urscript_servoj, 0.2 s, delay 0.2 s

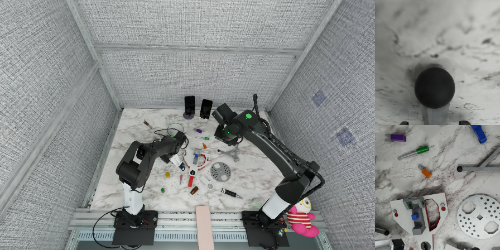R joints 39 99 108 -81 12 63, 310 -102 254, 36 2 -93, -41 -90 -17, 34. L joints -29 110 65 -42 -22 98, 330 191 18, 25 30 -92, -80 60 -2, 40. Camera -100 82 882, 62 -2 -79, 0 -100 2
servoj([0.6763, 1.7304, 1.8809, -1.4110, 0.2077, 1.0957]) # right
rq_move(167) # right
servoj([-0.5091, 1.9135, 1.1419, -0.7245, -0.3853, 1.7157]) # left
rq_move(152) # left

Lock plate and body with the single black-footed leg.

rq_move(170) # right
servoj([-0.5088, 1.9144, 1.1398, -0.7230, -0.3831, 1.7164]) # left
rq_move(255) # left
